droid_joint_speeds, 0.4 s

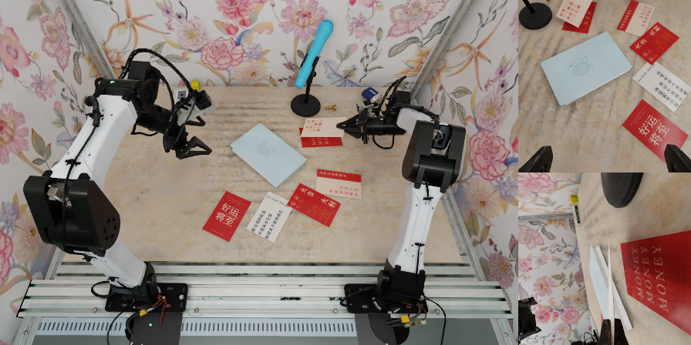R joints -11 140 106 -39 -69 20, 519 -246 74, 29 89 -35, -13 -32 -94, 1. L joints -5 95 91 -68 42 62, 344 160 234, 18 -68 -71, -96 -27 1, 91. Camera -134 17 823, 53 0 -85, 0 -100 0

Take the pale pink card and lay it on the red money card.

[0.02, 0.09, -0.08, 0.23, 0.01, 0.06, 1.00, 0.00, 0.00, 0.00, 0.00, 0.00, 0.00, 0.00]
